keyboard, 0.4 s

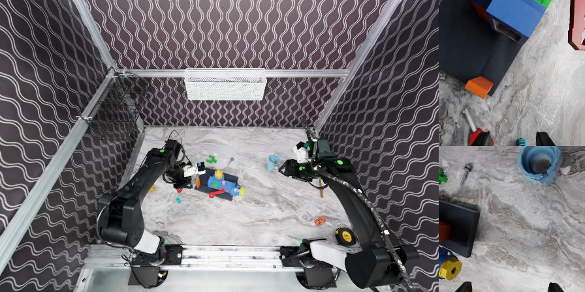R 280 670 385, -32 85 42, 92 38 -7, 54. L -137 753 379, 39 92 4, 25 -6 -97, 35. Camera 890, 0 79 62, 100 0 0

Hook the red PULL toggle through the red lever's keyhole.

R> z2 L> a24 f31 w20 q8 j5
